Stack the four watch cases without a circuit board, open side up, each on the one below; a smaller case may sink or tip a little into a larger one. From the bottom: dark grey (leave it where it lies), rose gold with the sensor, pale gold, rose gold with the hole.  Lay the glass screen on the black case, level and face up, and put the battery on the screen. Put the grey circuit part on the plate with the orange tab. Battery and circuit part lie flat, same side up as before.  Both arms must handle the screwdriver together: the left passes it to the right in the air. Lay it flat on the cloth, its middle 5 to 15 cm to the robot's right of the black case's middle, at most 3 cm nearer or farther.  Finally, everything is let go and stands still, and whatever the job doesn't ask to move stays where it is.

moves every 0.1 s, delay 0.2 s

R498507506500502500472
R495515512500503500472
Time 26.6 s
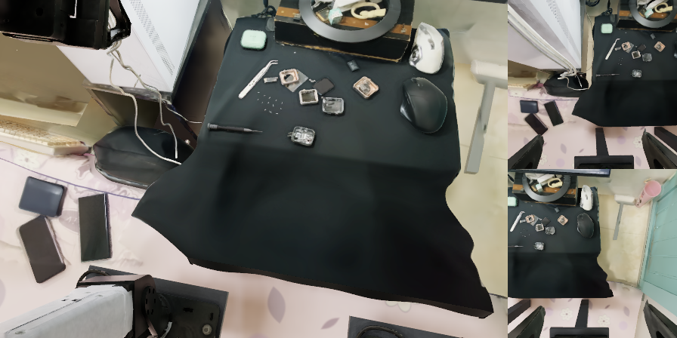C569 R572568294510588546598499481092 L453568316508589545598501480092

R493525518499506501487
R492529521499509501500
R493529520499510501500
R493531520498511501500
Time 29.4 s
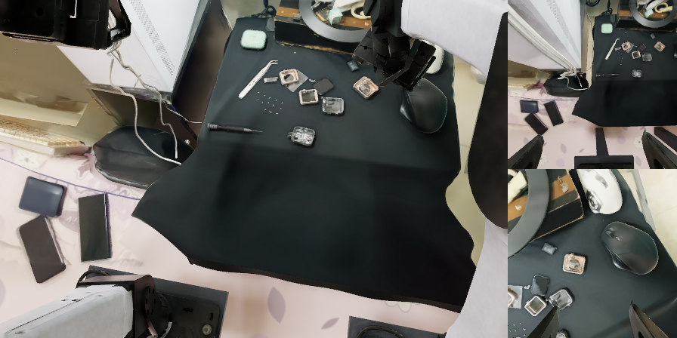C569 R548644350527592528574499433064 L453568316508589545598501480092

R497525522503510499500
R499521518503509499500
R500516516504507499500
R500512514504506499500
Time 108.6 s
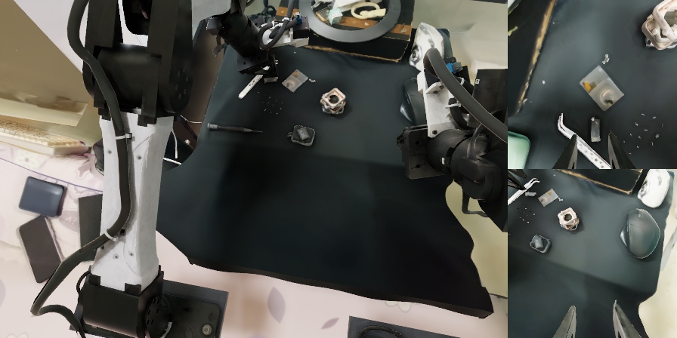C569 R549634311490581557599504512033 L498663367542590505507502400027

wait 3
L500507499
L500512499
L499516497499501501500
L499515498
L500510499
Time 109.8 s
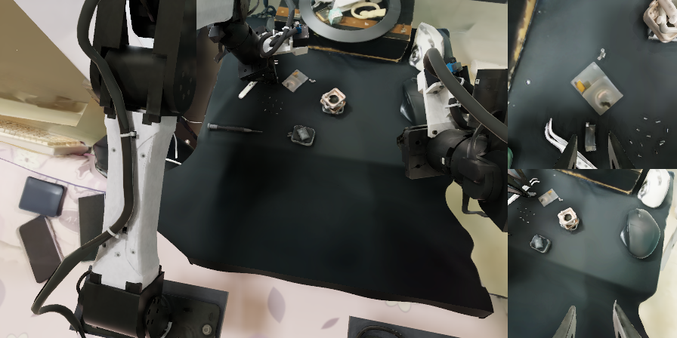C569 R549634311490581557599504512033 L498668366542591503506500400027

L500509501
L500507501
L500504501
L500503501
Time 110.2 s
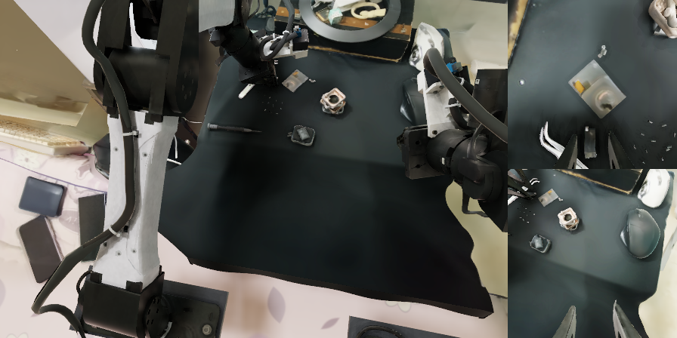C569 R549634311490581557599504512033 L498671366542591503506500400027

L500502501
L500502501
L500502501
hold
L500502498
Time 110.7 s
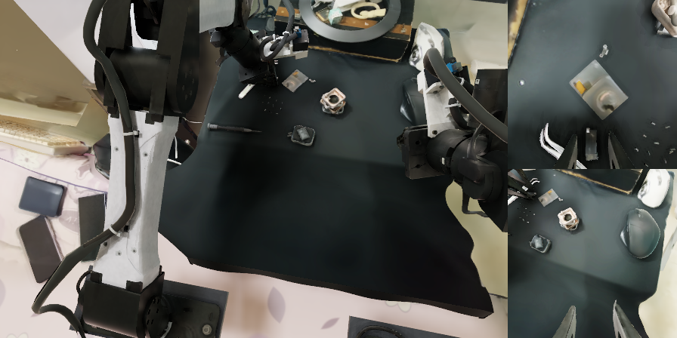C569 R549634311490581557599504512033 L498671366542591504506501400027

L499502498
L499502497
L499502497
L499502497
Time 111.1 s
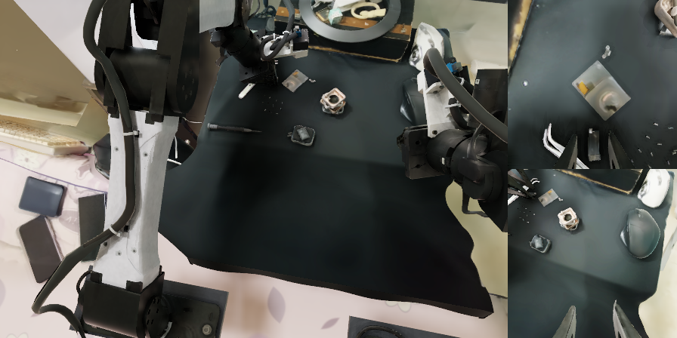C569 R549634311490581557599504512033 L498671367542590504506502400027

L500501498
hold
hold
L498505496498500501495
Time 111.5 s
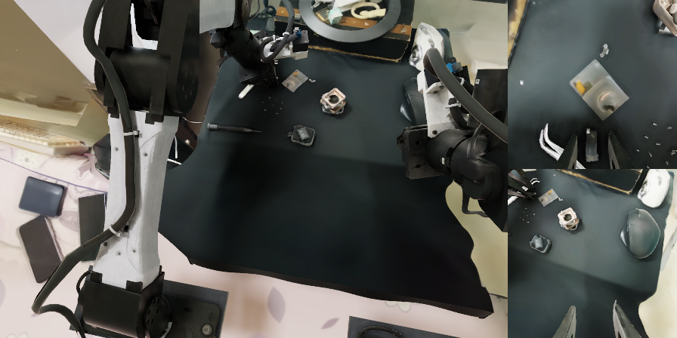C569 R549634311490581557599504512033 L498671366542591503506501400027

L497510493497500501495
L498510493497500501494
L499509493497500501494
L499509493497500501494
L498509493496500501494
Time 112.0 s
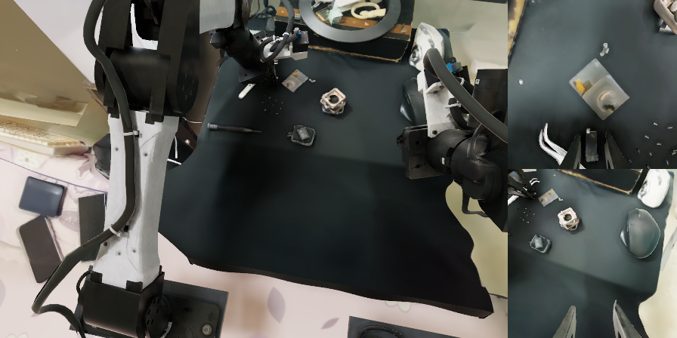C569 R549634311490581557599504512033 L498671366542591504506501400018

L498509493496500501494
L498509493497500501495
L499509494497500501495
L498509494497500501495
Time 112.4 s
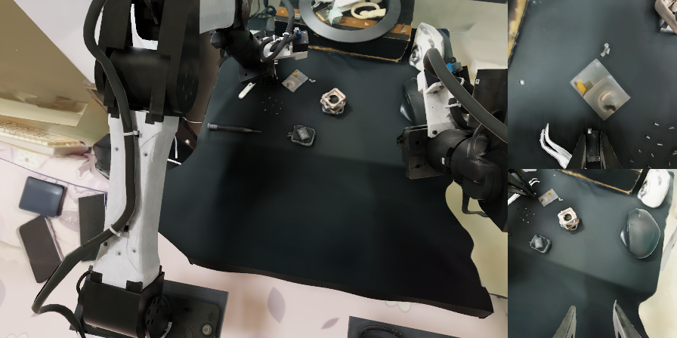C569 R549634311490581557599504512033 L498671366542591504506502400010

L498509494497500501495
L498509494497500501495
L498509494497500501495
L499496499500500500507
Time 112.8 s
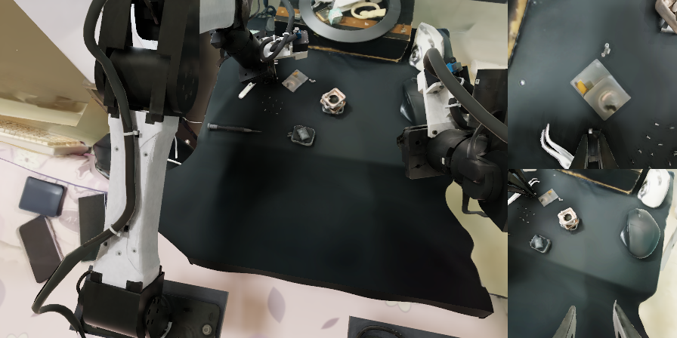C569 R549634311490582557599504512033 L498671366542591504506502400008

L501483505503500500500
L502471509505500499500
L503460514508500498500
L503444514508500498500
L503428513509500498500
L504431517511500497500
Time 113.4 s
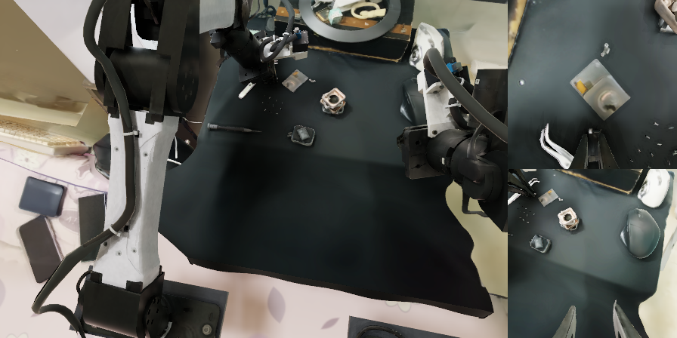C569 R549634311490582557599504512033 L497671365541591502506500400008

L515449514509500497500
L523472504504499499500
L525486498500498500500
L523486499
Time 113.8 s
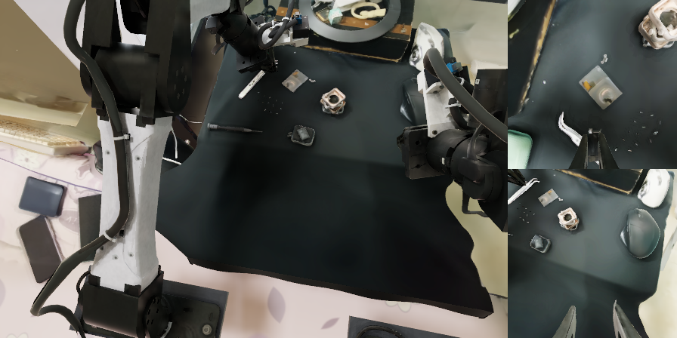C569 R549634311490582557599504512033 L498662366542591505506503400008

L519489501500498499500
L515493502
L515495503500497499500
L516495501
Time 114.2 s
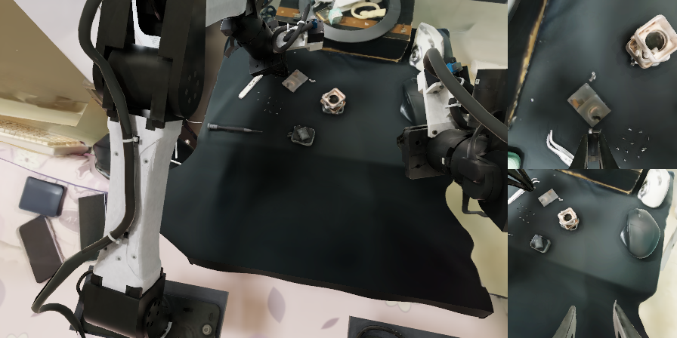C569 R549634311490582557599504512033 L504663363541591502505500400008

L515493503500498499500
L513491505
L513490507
L513489507502498499500
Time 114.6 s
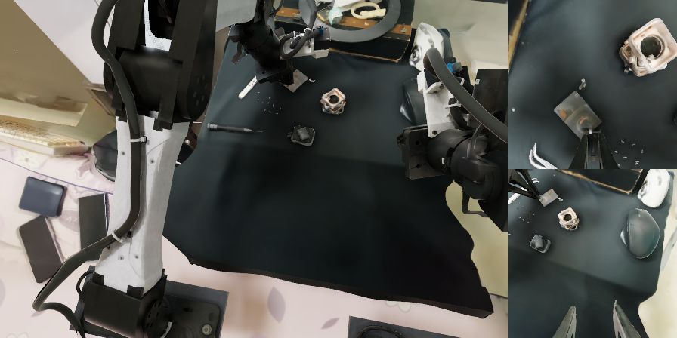C569 R549634311490582557599504512033 L507666361540592499506496400008

L514489507
L512488508502498499500
L510486510503499498500
L509483512504499498500
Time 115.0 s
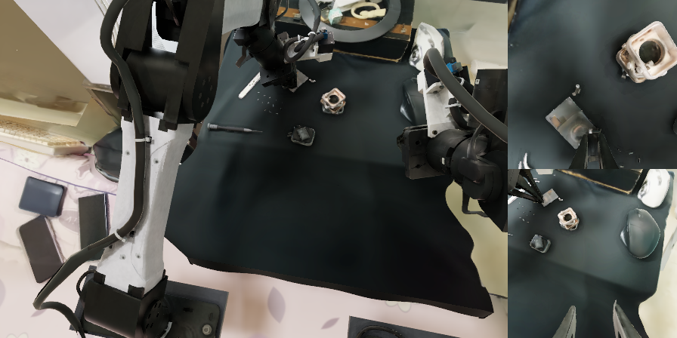C569 R549634311490582557599504512033 L508668359539592497507494400008

L508483512504499498500
L508483512504499498500
L508483512504499498500
L507486509503499498500
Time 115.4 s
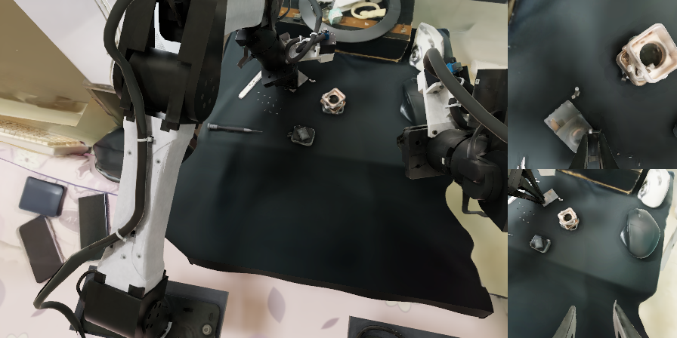C569 R549634311490582557599504512033 L509667360539592498507495400008

L505490505
L503492503
L502493503
L502494502
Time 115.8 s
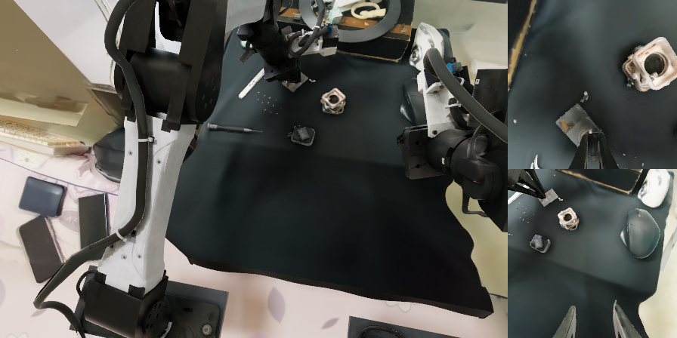C569 R549634311490582557599504512033 L510665362540592500508496400008

L501494502
L501494502
L501495502
L501495502
L501495502
L501495502
L501495502
L501496501
L501496501
L500497501
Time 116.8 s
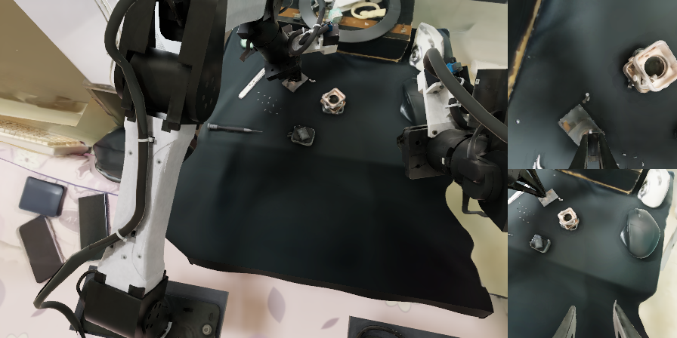C569 R549634311490582557599504512033 L510665362541591500508496400008

L500497501
L500497501
L500497501
L500498500
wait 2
L499502499
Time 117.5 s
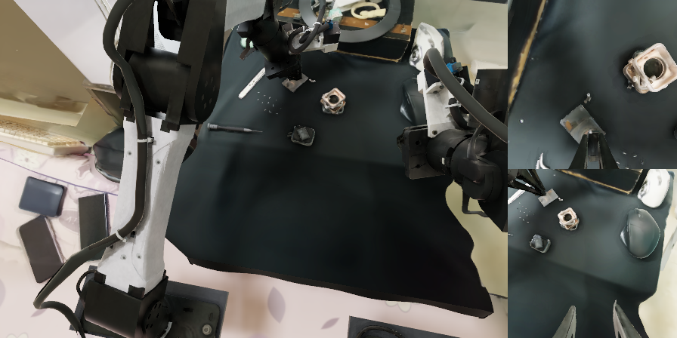C569 R549634311490582557599504512033 L511664363541591501508497400008

L499502499
L499504505502499499500
L500507510504498499500
L499508509504498499500
L497512505
L495516500
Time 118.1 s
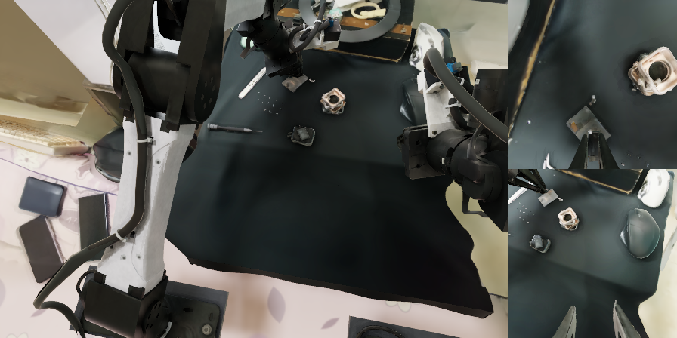C569 R549634311490582557599504512033 L512663366542590505508502400008

L495520498
L496520497
L495523496497498501500
L495525496497498501500
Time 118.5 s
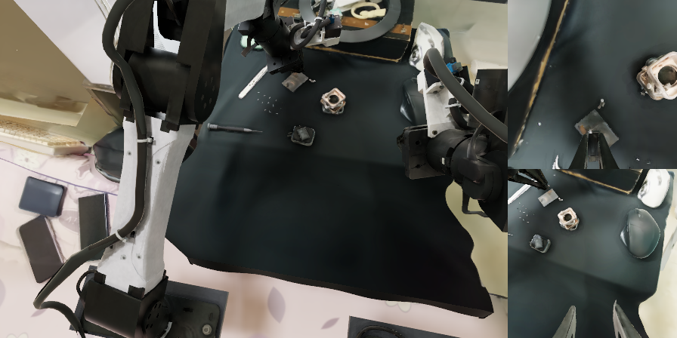C569 R549634311490582557599504512033 L512663367543590507508503400008

L495527495497499502500
L494530492496499502500
L494530492496499502500
L493530491495499502500
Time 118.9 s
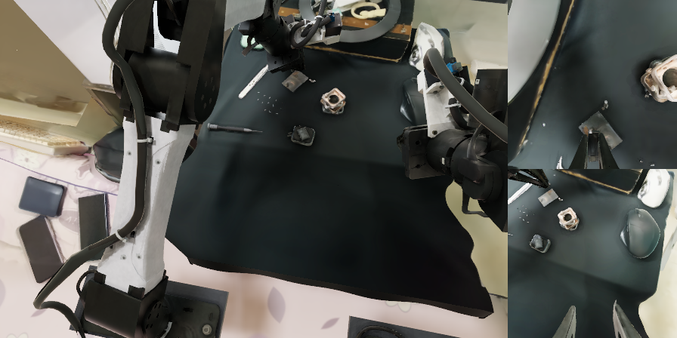C569 R549634311490582557599504512033 L512663368544590509509505401008

L492531489494499503500
L493531489494499503500
L493531489494499503500
L492531489494499503500
L493528490495499502500
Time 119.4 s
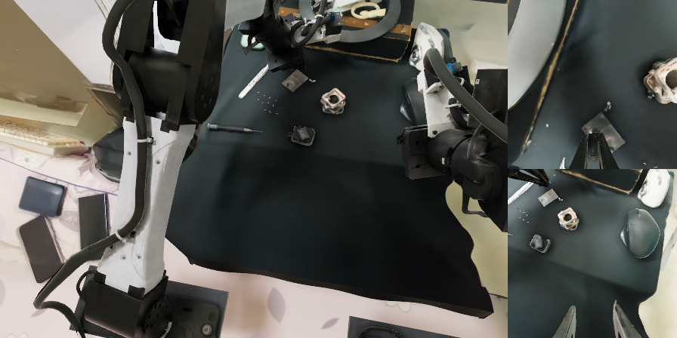C569 R549634311490582557599504512033 L513663368544589509509506401008

L495520492497500502500
L497510496
L499502500
hold
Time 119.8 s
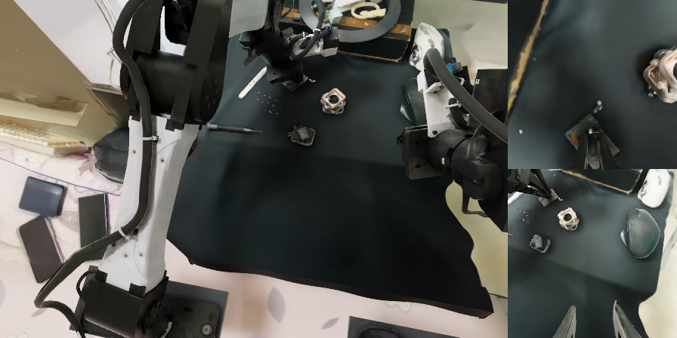C569 R549634311490582557599504512033 L511670365542591505509501400008

hold
hold
hold
L499500500500500500517
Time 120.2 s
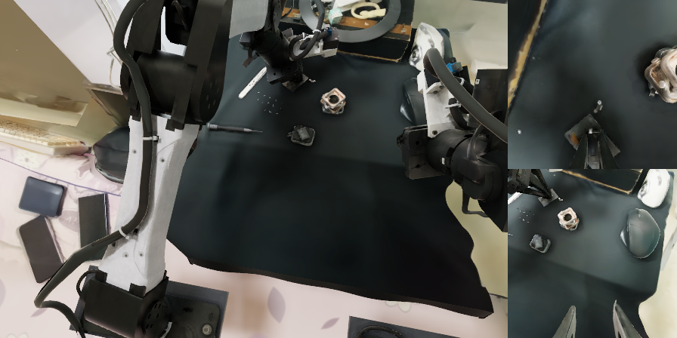C569 R549634311490582557599504512033 L511670365542591505509501400008

L500500500500500500517
L500499500500500500509
hold
hold
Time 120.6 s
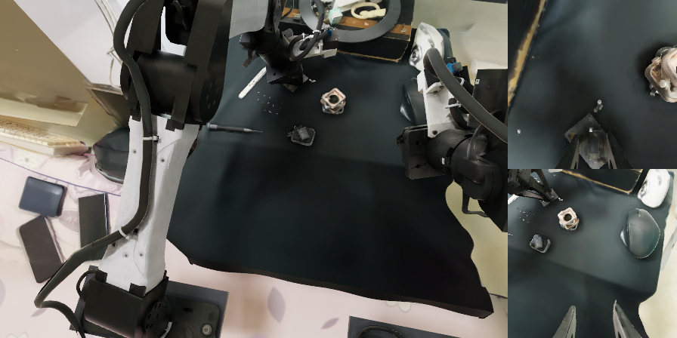C569 R549634311490582557599504512033 L511670365542591505509501400024

hold
L502479507503500498500
L505458513507500497500
L504442512508500497500
L504427511508500497500
L491421499507502500509
L479426488506505503509
L470449480505507505505
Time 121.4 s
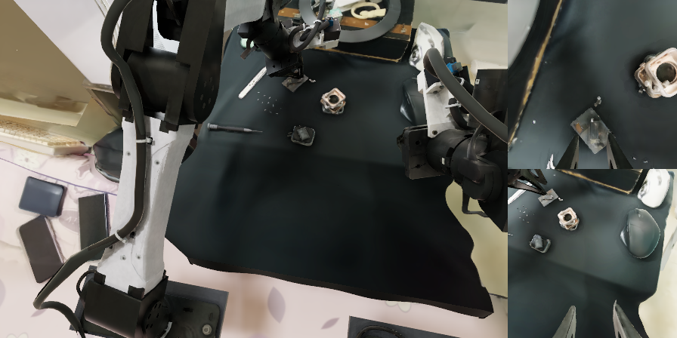C569 R549634311490582557599504512033 L511658365542590507509503400029

L465470479504508506500
L464486477503507506500
L465491476503507506500
L466489477504508506500
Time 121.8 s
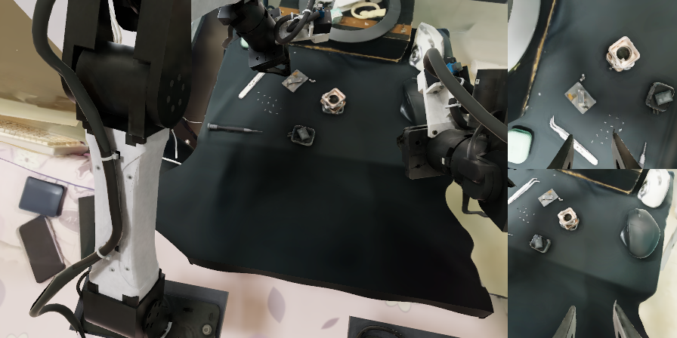C569 R549634311490582557599504512033 L501651355537593503503502400034

L469485483506508505500
L469488484506508505500
L470493485506508505500
L471497485505508505500
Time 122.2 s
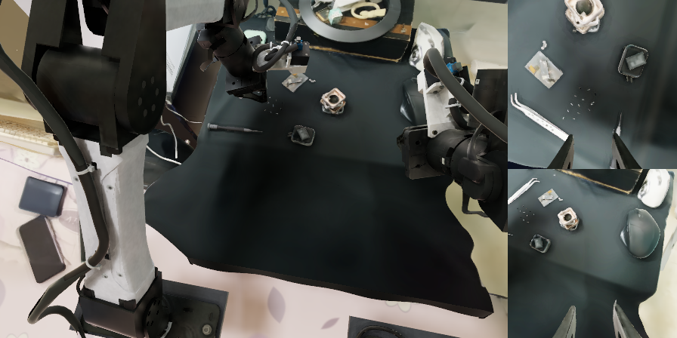C569 R549634311490582557599504512033 L491654345530595498497499400034

L480494492505506504500
L484494497505506503500
L488494501506505502500
L488496500505504502500
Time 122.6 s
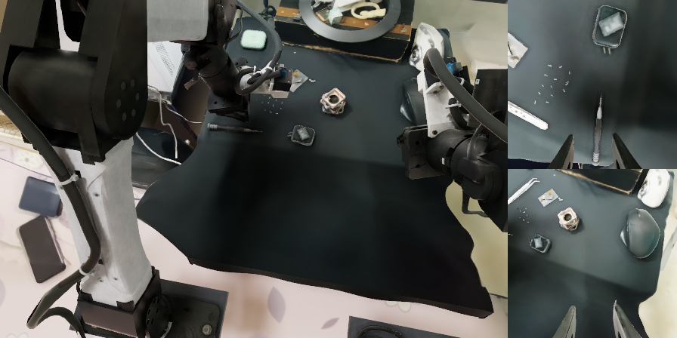C569 R549634311490582557599504512033 L483658338525597495492497400034

L489495501505504502500
L491494502505503502500
L492493503505503501500
L493492504505502501500
